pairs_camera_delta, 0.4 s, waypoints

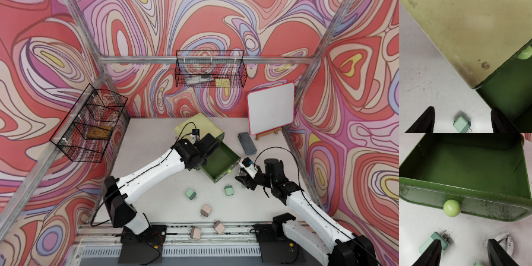R 204 204 819, -65 -2 76, 61 -61 51, 49. L -23 103 757, -5 7 100, 100 5 5, 61. Camera 883, 0 -64 -77

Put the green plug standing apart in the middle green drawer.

R: position x=+43 y=+31 z=+26 rotation rx=-10.0 ry=-1.9 rz=-31.8 grip=+1 | L: position x=-2 y=+102 z=+18 rotation rx=-6.9 ry=-15.7 rz=-26.7 grip=+1
